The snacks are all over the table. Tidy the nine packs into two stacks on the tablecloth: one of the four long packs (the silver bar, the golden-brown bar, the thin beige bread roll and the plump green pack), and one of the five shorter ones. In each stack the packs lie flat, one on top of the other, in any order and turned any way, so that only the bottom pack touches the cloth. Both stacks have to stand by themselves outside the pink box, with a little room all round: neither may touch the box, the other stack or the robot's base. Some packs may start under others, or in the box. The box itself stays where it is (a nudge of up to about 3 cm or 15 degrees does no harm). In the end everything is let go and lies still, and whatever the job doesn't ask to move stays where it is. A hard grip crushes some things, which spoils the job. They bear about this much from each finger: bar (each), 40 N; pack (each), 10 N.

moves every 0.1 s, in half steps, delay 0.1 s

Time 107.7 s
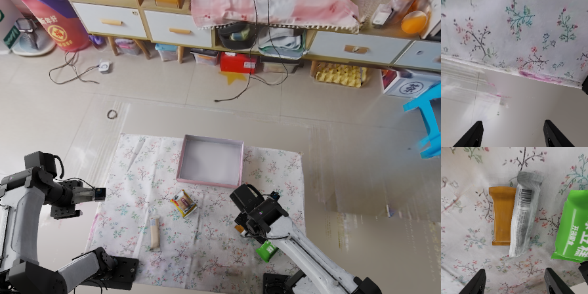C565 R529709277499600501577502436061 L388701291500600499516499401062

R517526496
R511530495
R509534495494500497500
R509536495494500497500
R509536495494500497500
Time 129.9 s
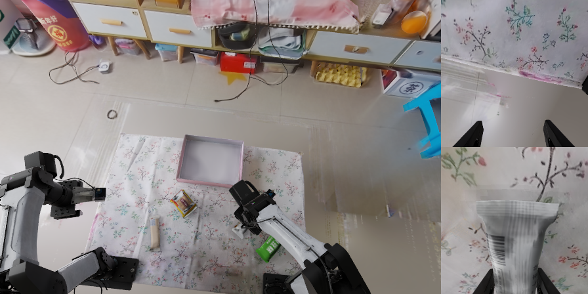C565 R528726284500600501574501433042 L388701291500600499516499401062

hold
hold
R500500500498502500506
R500500500498502500506
hold
hold
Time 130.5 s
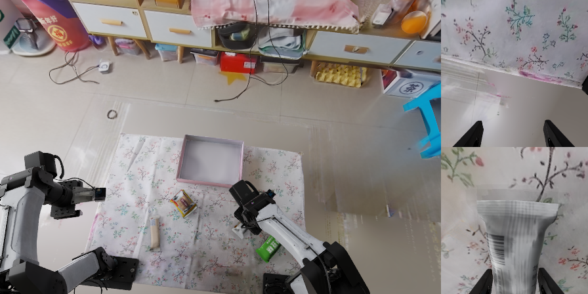C565 R529726283500600500574500433047 L388701291500600499516499401062

R498496502
R498496502
R498496502500500502508
R498496502500500502508
R498496500500500500505
R496496500
hold
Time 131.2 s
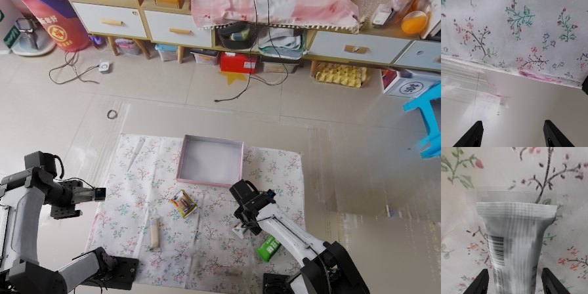C565 R529726284500600500574500432055 L388701291500600499516499401062

hold
R500474498
R500448500
R523424476502500502521
R546410449502500502521
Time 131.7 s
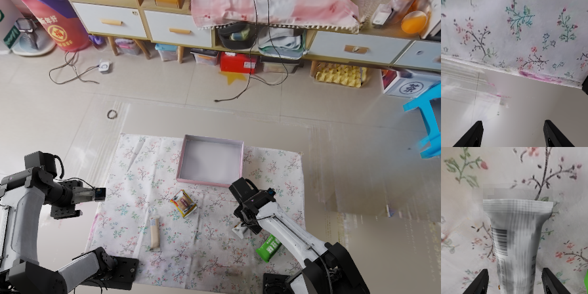C565 R528722284501600499574499432061 L388701291500600499516499401062

R567430425500500500510
R574464414494498497500
R572496412489496495500
R552506433489496495500
R540508448492496497500
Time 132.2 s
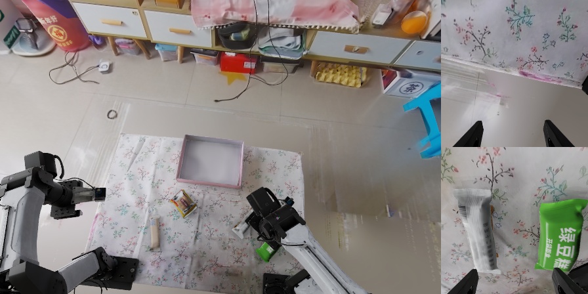C565 R539710274499600502572502431076 L388701291500600499516499401062

R533510457496496500500
R533514457
R528512463
R524510468498494500500
R517516476498494500500
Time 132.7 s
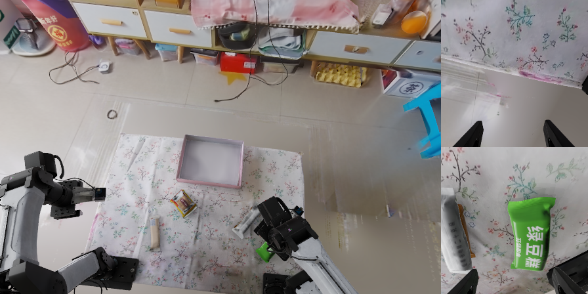C565 R545711267500600501572501431076 L388701291500600499516499401062

R512520481
R510524485
R507524489
R505522494
R500516498
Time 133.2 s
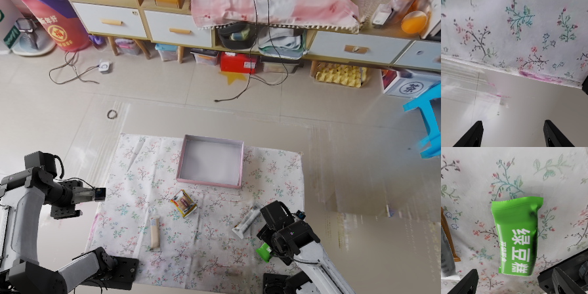C565 R548714264501600498573498431076 L388701291500600499516499401062

R500510500
R498508502
R500508500
R500508498
R500508498
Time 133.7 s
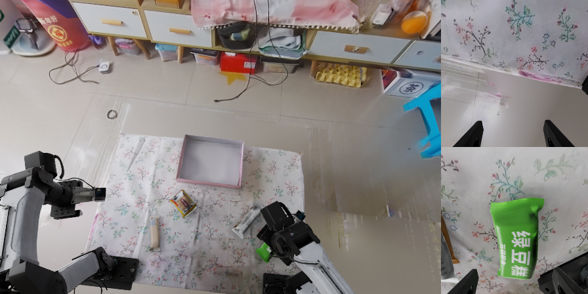C565 R548715264500600499573499432076 L388701291500600499516499401062

R500504500
R498502502
hold
hold
hold
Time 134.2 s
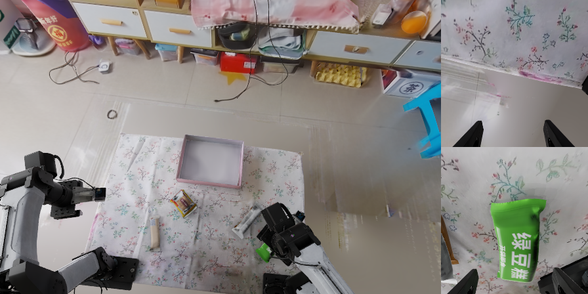C565 R548716264500600500574500432076 L388701291500600499516499401062

hold
R500506498
R500512496
R500514496500498500500
R498516500
R498516502
R498516504
